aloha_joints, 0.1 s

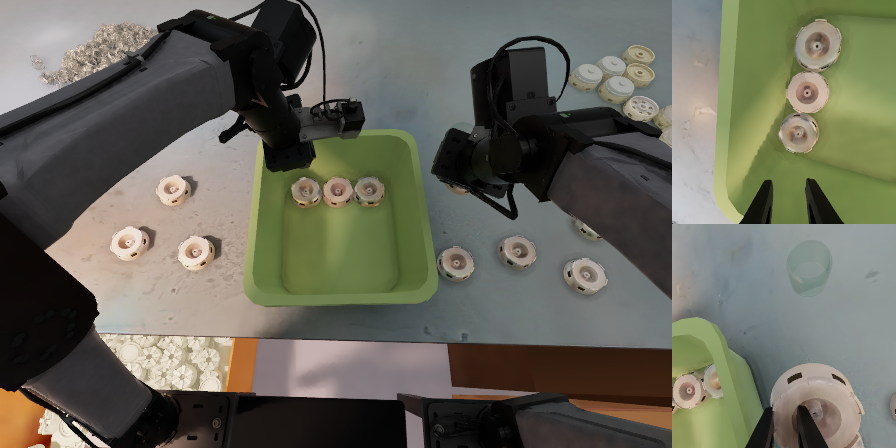R joints 11 86 65 -38 8 28, 373 -196 151, 53 -3 -85, -29 -94 -15, 18. L joints -25 110 98 -59 4 52, 395 53 148, 26 -19 -95, -95 -22 -21, 26. Camera 63 -16 578, 43 2 -90, 3 -100 -1
[-0.439, 1.918, 1.705, -1.023, 0.077, 0.912, 0.29, 0.192, 1.497, 1.136, -0.657, 0.141, 0.496, 0.19]

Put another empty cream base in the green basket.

[-0.263, 1.814, 1.672, -1.031, 0.076, 0.715, 0.27, 0.380, 1.387, 1.157, -0.668, 0.139, 0.495, 0.04]
